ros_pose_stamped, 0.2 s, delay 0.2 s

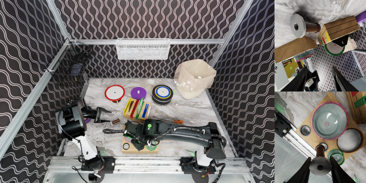R 90 55 155, 13 18 -97, 72 -70 -3, 40. L 263 257 120, 8 -90 -43, 92 -9 37, 53. Camera -130 56 870, 63 1 -77, 1 -100 -1
right_pose: {position: {x: 0.0899, y: 0.0547, z: 0.1548}, orientation: {x: -0.916, y: -0.384, z: -0.097, w: 0.057}}
right_gripper: {position: 0.0403}
left_pose: {position: {x: 0.2633, y: 0.2574, z: 0.1203}, orientation: {x: 0.688, y: 0.489, z: -0.270, w: 0.463}}
left_gripper: {position: 0.0528}

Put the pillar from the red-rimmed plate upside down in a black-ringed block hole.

right_pose: {position: {x: 0.0902, y: 0.0438, z: 0.1389}, orientation: {x: -0.919, y: -0.383, z: -0.090, w: 0.025}}
right_gripper: {position: 0.0000}
left_gripper: {position: 0.0536}
